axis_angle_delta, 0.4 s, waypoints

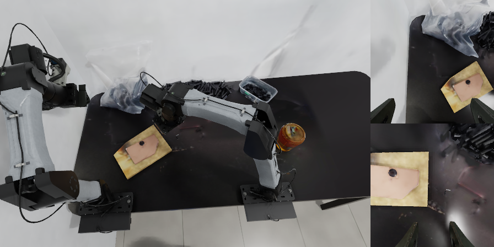R 247 60 165, 25 14 -96, 57 -82 3, 40. L 272 359 311, 44 -1 -90, 3 -100 3, 92. Camera -166 12 858, 51 -3 -86, -6 -100 -1

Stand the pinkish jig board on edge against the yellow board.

right position: -0.6 10.2 -3.0; rotation: 0.03 0.24 0.97 8.4; gripper: 4.0
